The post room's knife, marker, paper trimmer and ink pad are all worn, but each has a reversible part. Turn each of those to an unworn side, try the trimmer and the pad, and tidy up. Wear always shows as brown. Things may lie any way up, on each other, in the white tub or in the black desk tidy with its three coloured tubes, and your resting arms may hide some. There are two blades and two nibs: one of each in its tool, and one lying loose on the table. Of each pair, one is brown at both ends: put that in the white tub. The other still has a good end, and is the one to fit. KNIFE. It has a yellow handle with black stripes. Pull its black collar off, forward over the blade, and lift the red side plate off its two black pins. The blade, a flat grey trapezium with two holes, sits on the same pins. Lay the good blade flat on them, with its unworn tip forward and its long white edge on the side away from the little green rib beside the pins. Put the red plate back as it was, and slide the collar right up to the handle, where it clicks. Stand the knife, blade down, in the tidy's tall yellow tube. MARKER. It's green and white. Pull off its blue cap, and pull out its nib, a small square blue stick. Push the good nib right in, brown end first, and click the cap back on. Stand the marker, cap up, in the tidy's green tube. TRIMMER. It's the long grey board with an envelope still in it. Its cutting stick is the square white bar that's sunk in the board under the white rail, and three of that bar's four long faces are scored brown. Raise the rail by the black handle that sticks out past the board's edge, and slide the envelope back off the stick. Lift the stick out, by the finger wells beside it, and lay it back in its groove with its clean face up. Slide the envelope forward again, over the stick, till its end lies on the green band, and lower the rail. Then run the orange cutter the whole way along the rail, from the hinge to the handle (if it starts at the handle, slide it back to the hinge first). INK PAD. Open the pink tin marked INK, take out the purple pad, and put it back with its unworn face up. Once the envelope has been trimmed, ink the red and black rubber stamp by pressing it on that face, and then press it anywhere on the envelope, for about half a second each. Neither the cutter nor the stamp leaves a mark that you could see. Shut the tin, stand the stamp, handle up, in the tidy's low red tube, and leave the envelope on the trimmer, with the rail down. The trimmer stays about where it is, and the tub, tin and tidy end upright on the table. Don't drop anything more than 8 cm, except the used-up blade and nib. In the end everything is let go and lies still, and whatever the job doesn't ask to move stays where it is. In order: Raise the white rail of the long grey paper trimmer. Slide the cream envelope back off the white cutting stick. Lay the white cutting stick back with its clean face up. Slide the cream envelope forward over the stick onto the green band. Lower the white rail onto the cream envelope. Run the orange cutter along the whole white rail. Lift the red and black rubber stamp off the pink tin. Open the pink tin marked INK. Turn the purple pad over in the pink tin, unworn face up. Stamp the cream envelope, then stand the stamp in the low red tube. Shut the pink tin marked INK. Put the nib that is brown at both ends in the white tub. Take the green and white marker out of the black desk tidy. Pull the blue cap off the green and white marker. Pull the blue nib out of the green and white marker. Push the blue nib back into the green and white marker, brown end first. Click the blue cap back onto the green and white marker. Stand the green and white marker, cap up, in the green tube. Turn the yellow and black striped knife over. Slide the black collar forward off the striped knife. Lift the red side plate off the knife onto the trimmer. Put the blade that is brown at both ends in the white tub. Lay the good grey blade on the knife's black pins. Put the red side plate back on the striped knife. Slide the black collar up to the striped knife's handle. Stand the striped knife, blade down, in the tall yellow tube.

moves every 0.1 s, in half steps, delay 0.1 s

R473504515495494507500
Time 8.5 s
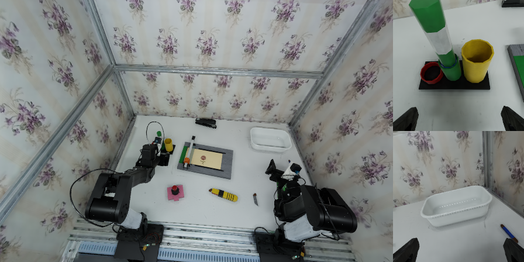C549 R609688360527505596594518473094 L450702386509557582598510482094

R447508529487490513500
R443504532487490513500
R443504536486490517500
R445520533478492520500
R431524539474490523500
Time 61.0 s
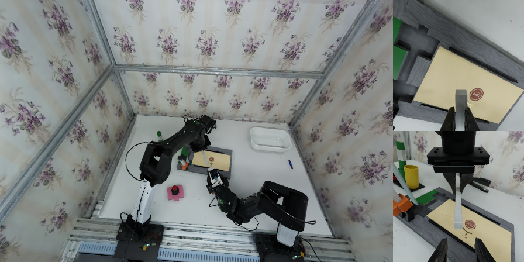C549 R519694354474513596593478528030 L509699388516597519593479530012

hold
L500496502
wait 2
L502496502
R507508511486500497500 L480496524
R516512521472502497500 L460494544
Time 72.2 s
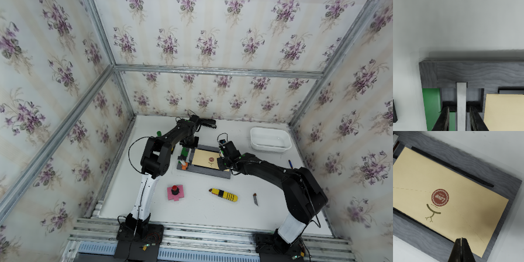C549 R536704372485584553596500527000 L492712401503598520598500481024

hold
L498506498
L498508496
L498508498
L500508498
L500508498
L500508498
L498508498
L500508498
L500506498
R521510508496512498500 L501478494500502500520
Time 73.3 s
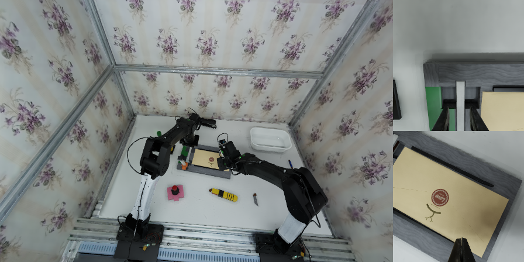C549 R536704372485584553596500527000 L493709402504598521598500481024

R540520514494526499500 L503448488502502502520
R542522514492528499500 L505440489504502502511
R550526517492534499500 L511412487510502499500
R554524519492540501500 L513394485514502499500
R544518518494534501500 L509408487514500499500
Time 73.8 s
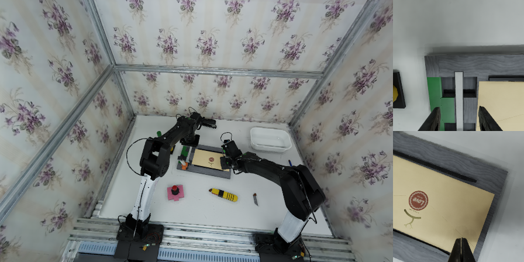C549 R543708374493586551599500513000 L493704399502598520598502479044

R550518521492538501500 L510408483514500499500
R553516525492542501500 L508412477514500501500
R538508522496532500500 L509410469516500502500
R523502514498520500500 L511404465520500500500
R506494503500510500500 L508400459524500500500
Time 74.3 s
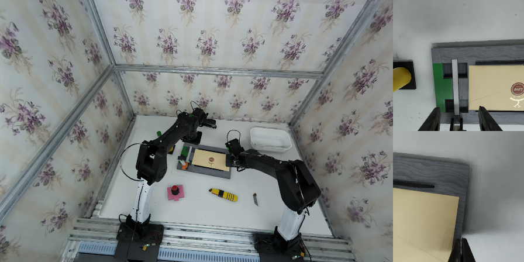C549 R553713377504588547600500491000 L496689394502596528597505477044

R498492504 L504408453522500500500
R496492504 L498434462516498502500
R496492504 L497446464516498502500
R496494504 L494454462516498502500
R498496502 L493448450520498500500
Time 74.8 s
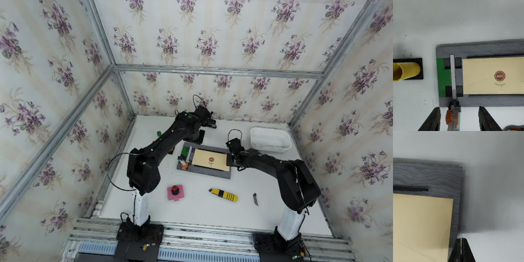C549 R554713378506588547599500487000 L497674386503592539597508476044

L497430446526498498500
L498434460526498494500
L497440466527496493500
L495452468526496494500
L488458457527496493500
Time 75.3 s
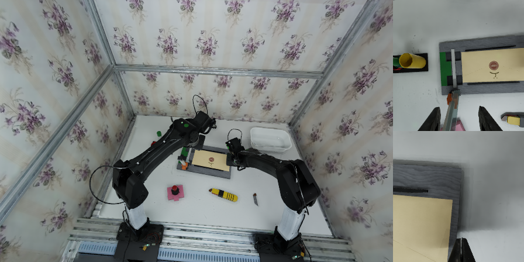C549 R554712378506588546599500487000 L497664374504587550596510475044

L489450447531496491500
L490454463527496489500
L489454467529494487500
L485464467529494487500
L478476458529494487500
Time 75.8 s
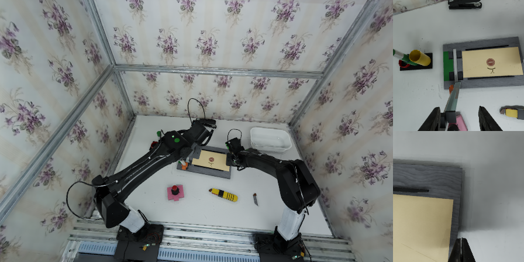C549 R554712378506588546599500487000 L494658362507579561596511476044

L480472454531496485500
L474474458534494481500
L474480464532494481500
L482484480527492483500
L487486487525492484500
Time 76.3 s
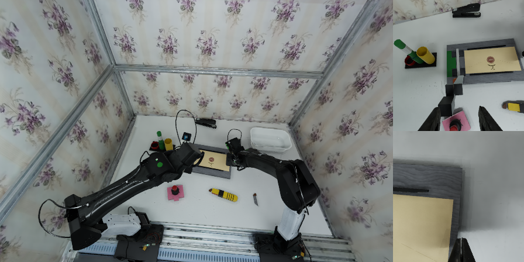C549 R554712378506588546599500487000 L487657349512569572597509476044

L489492493523492484500
L487500489519494486500
L489492495517494486500
L496492500517494486500
L496496504515494487500
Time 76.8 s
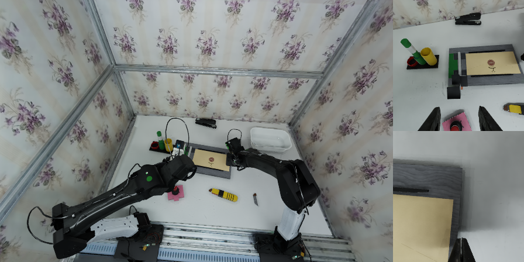C549 R554712378506588546599500487000 L483657345514561578597505478044

L496502504513496487500
L497500506513496487500
L499498506513498487500
L501496506511498489500
L505492508509498491500
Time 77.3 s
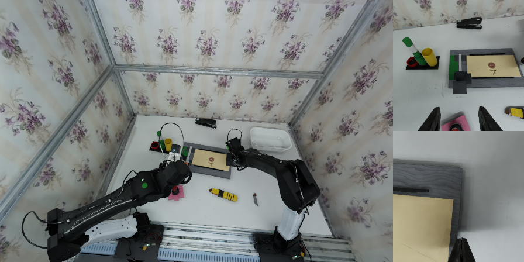C549 R554712378506588546599500487000 L481660344516556581598502479044

L507490509507498493500
L509490509507498493500
L507492507506498495500
L507492507506498495500
L507492505506498495500
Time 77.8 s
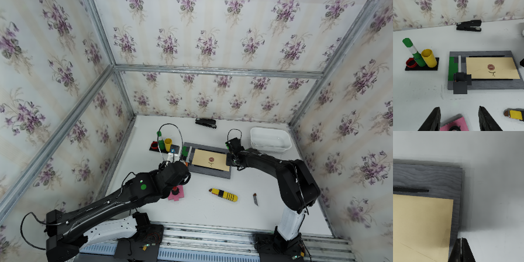C549 R554712378506588546599500487000 L481660344517555582598500480044

L507494505
L504498504
hold
hold
hold
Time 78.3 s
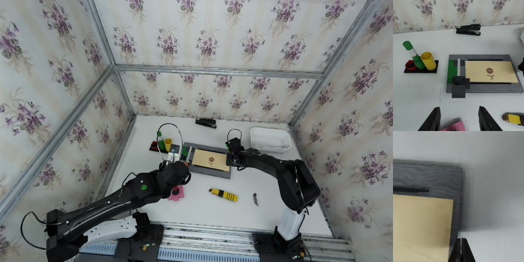C549 R554712378506588546599500487000 L482659345517552584598499480044

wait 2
R496508500
R494516499
R494522499
R496526496
R499528494
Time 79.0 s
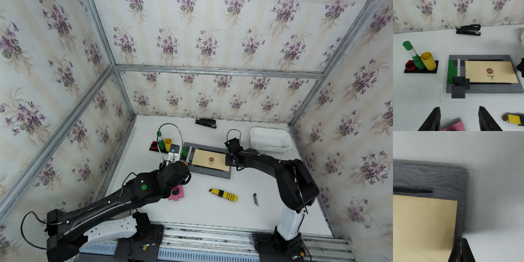C549 R553713378505588547599501488000 L482659345517552584598499480044

R503530492
R505532489
R509530487
R509524487
R509518489
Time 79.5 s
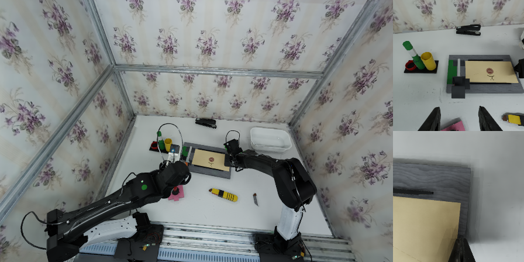C549 R552716379505588548599501488000 L482659345517552584598499480044

R507516489
R507518487
R509518487
R507516489
R505510493
R505510493
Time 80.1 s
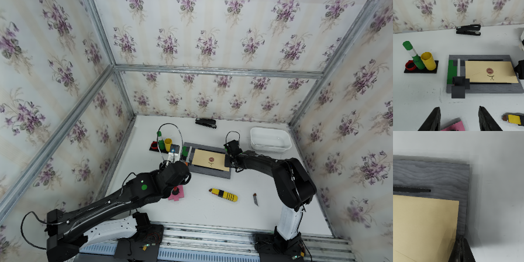C549 R552717378505588548599501487000 L482659345517552584598499480044

R505510493
R505510493
R505510493
R505510493
R505510493
R505510493
R505510493
R505510493
R495506494
R488504497
R478504498
R466504501
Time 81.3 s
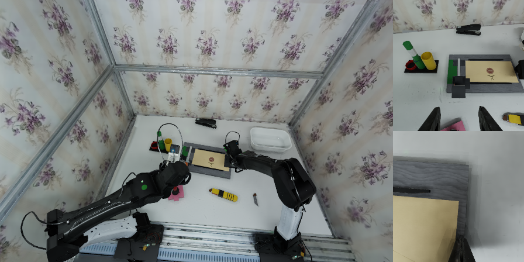C549 R552717378507587549599500486000 L482659345517552583598499480044

R458504502
R456504502494498503500
R456504502494498503500
R456504502494498505500
R456504500494498505500
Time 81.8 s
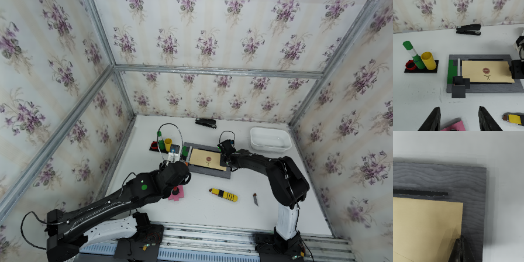C549 R546717380508587549599498486000 L482659345517552583598499480044

R462504500494498505500
R464504497494496505500
R474504496494496505500
R474504496492496505500
R472504497492496505500
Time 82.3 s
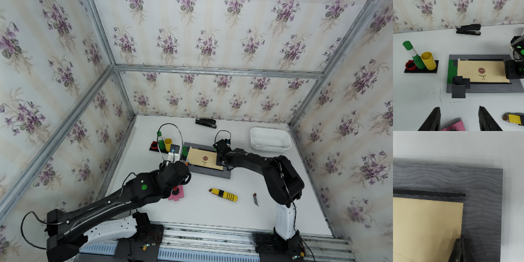C549 R542717381509587549599498486000 L482659345517552583598499480044

R466504497494496505500
R466504497494496505500
R474504496494496505500
R480504496494496505500
R483506494494496505500
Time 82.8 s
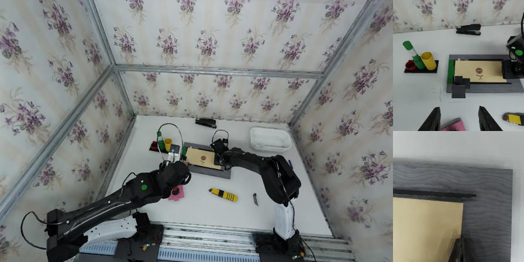C549 R539717381509587549599498486000 L482659345517552583598499480044

R483504494494496505500
R483506494492496505500
R483506494492496505500
R485504495494496503500
R487504495496498502500
R491504495
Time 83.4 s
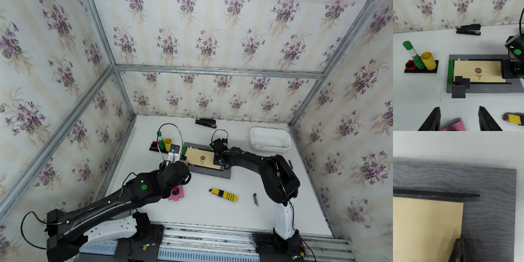C549 R538717382508587548599499486000 L482659345517552583598499480044

R495504494
R497504494
R500504496
R500504496
R500504496
R500504496
R500504496
R500504496
R500504496
R500504496
R500504496
R504490496
R510476497
R514456497
R520436498
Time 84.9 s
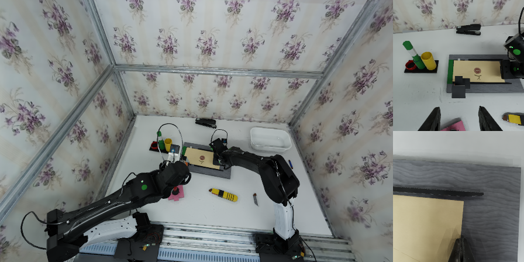C549 R537717381507588547599500487000 L482659345517552583598499480044

R522436502
R523438508506502499500
R522438518512502499500
R520438524516504498500
R521438526518504498500
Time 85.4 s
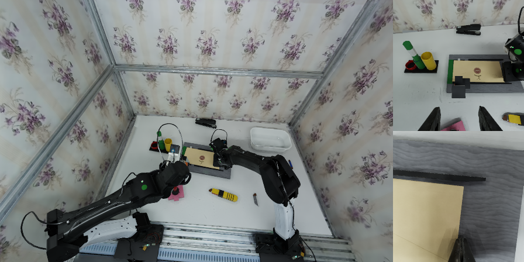C549 R537717377505592540599499489000 L482659345517552583598499480044

R521436528518504500500
R515438529518504500500
R513450529518504500500
R510470523512504499500
R505490514508502497500
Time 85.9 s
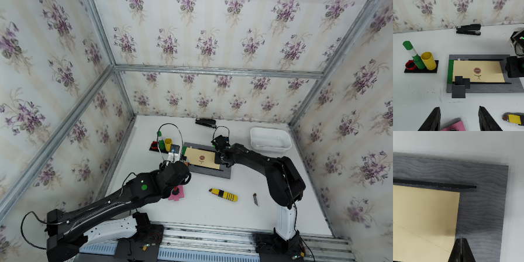C549 R538710379505590544599500488000 L482659345517552583598499480044

R501498510
R499500506
R496502504
R496502502
hold
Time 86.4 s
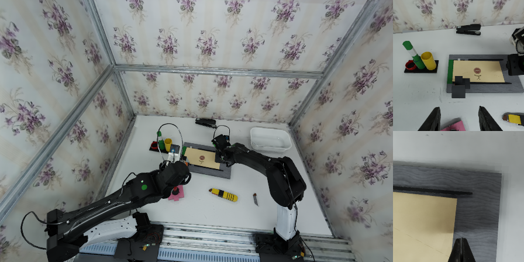C549 R539708380506588547599499488000 L482659345517552583598499480044

R498504498
R500504498
R500504498
R500504498
R500504498
R500504498
R500504498
R500504498 L501508512502502500500
R500504498 L502516522504502500500
R500504498 L504516524
R500504498 L506508526508502497500
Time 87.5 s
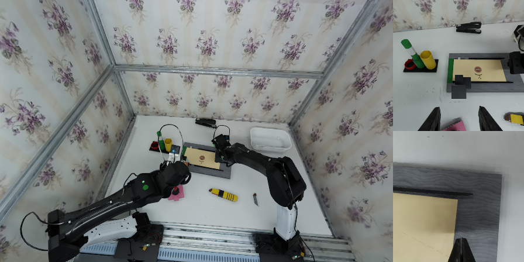C549 R539708381506588547599500488000 L481662346517553583598500480044

R500504498 L510500525510502495500
R500504498 L508500525510502495500
R500504498 L508500523508502497500
R500504498 L508498523506502497500
R500504498 L510498523506502497500
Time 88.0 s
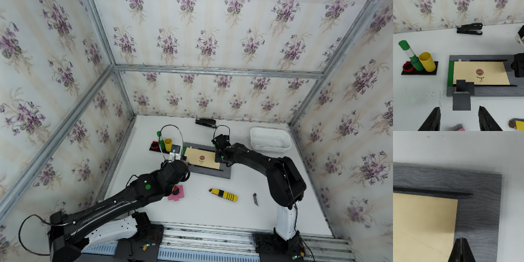C549 R539708381506588547599500488000 L482665350517551584598500480044

R500504498 L508500523
L508498517
R500504498 L505496512
L505492508
L503494508
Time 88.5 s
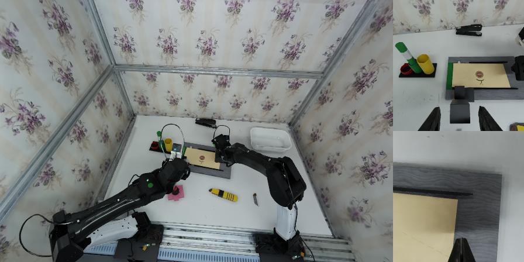C549 R539708381506588547599500488000 L483665352518550584598499480044

L503494508504500498495
L501494508504500500495
L501496506502500500495
L500496504502500500495
L500498502500500500495
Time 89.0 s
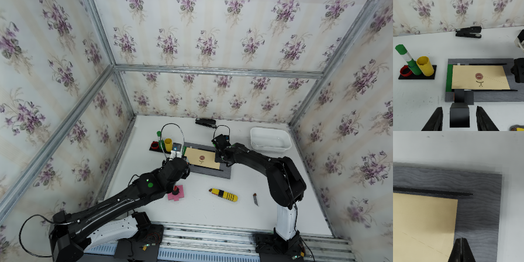C549 R539708381506588547599500488000 L483665353518549585598499479038

L500498500500500500495
L500500500500500500495
L500500500500500500495
L500500500500500500495
L500500500500500500495
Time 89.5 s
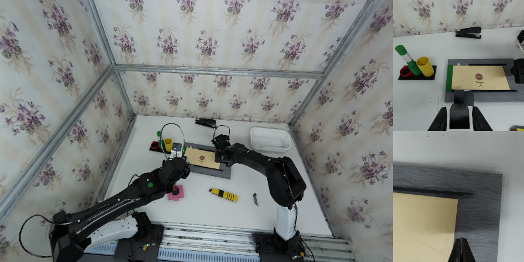C549 R539709380506588547599500488000 L483665353518549585598499479029

L500500500500500500495
L500500500500500500495
L500500500500500500495
L500500500500500500495
L502500500500500500495
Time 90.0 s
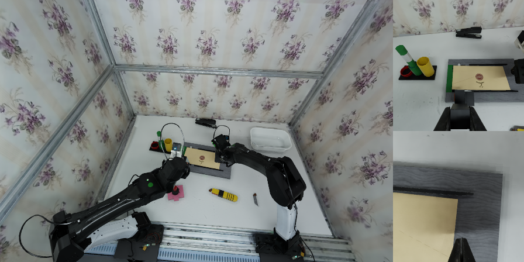C549 R539709380506588547599500488000 L483665353518549585598499480020

L502500498500502500495
L504500498500502498495
L504500498500502498495
L504500498500502498495
L502500498500502498508
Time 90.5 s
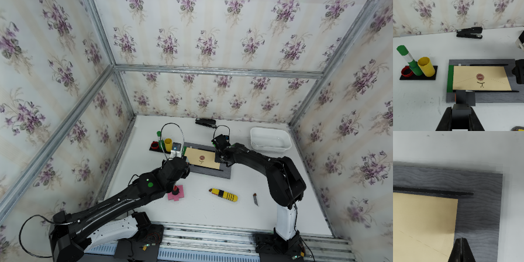C549 R539709380506588547599500488000 L482665353518549585598500480018

hold
hold
hold
L504494518498500500500
L508488537496500500500
L515484557492500501500
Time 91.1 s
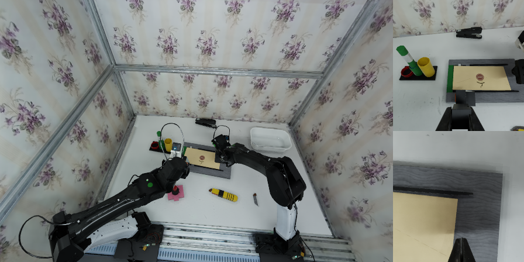C549 R539709380506588547599500488000 L482665354518549585598500479018

L518478567492500501500
L520482566490502501500
L518490563488502501500
L518496563486502501500
L518498565484502502500
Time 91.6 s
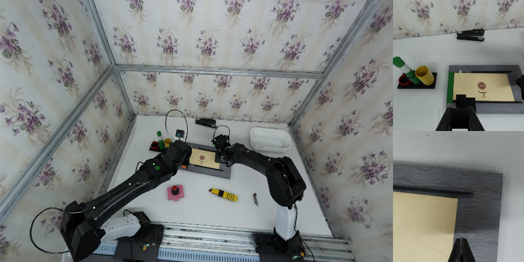C549 R539709380506588547599500488000 L485662366517554582598500480018

L519504569482502504500
L519508571482502504500
L519514571482502504500
L518518567482502502500
L516522561482502502500
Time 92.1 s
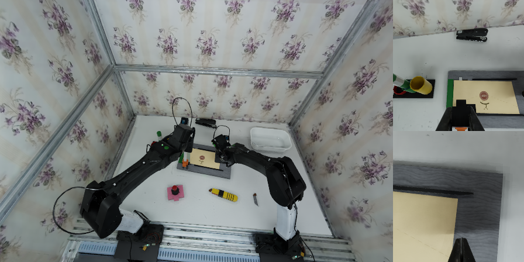C549 R539709380506588547599500488000 L488663381515562577598501480018

L515524557482500502500
L515530555482500504500
L515534557480500504500
L516542559480500504500
L516548561478500504500
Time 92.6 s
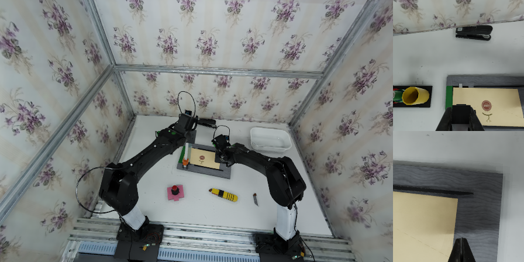C549 R539709380506588547599500488000 L491668394514570570598501480018

L513552555478500504500
L513554549480500504500
L512554541480500502500
L510556537480500502500
L510562537480500504500
